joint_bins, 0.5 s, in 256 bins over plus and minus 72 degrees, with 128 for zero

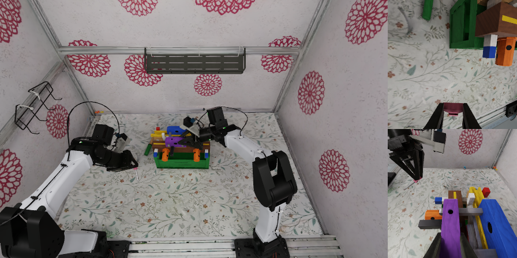R joints 22 108 82 -17 -58 -39, 378 2 215, 5 93 -36, 100 -4 3, 22. L joints -7 79 65 -58 23 -13, 284 200 170, 25 -42 -87, -3 -90 43, 25. Camera -117 -51 881, 64 0 -77, -1 -100 -1

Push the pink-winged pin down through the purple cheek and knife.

128 128 128 128 128 128 0 123 127 132 145 135 143 0
